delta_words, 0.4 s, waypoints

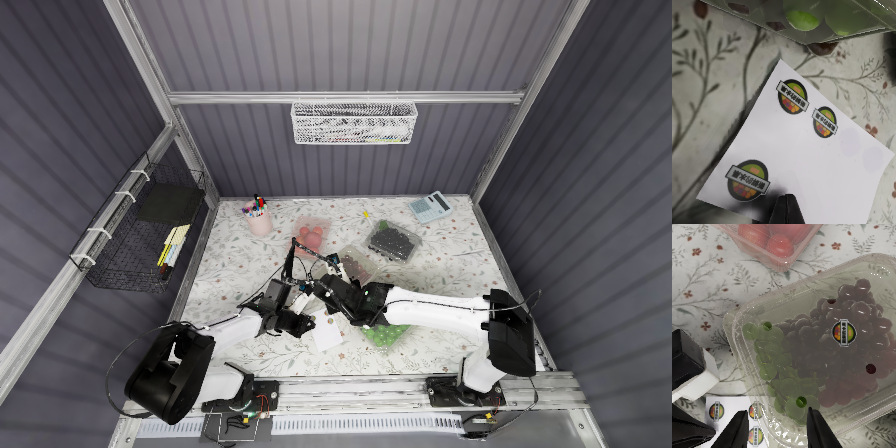R -4 734 362, -26 72 64, 93 1 37, 34. L -79 864 301, 64 76 12, 70 -50 -52, 0. Camera 879, 0 77 64, 100 0 0

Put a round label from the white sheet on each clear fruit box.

R left 5 down 28 near 95 tipaway 3 cw 1 open 1 L left 3 down 4 near 4 tipnear 1 tipleft 1
